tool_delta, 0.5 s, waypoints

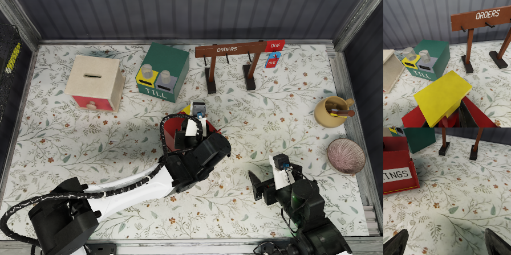R 224 820 224, -31 51 81, 93 0 36, 91. L 11 747 352, -5 35 93, 99 10 2, 20. Camera 928, 1 92 40, 100 -1 0

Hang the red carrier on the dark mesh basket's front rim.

R500500500500500500501 L541410476522506482480
